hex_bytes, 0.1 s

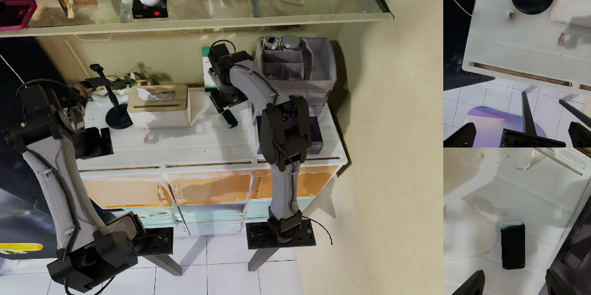R 26 684 592, 1 96 29, 88 -14 44, 62. L -340 577 345, -11 91 39, 96 0 27, 92. Camera 779, 0 85 52, 100 0 0

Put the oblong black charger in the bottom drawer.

80880180C80C8057FD53F800800800800800800002
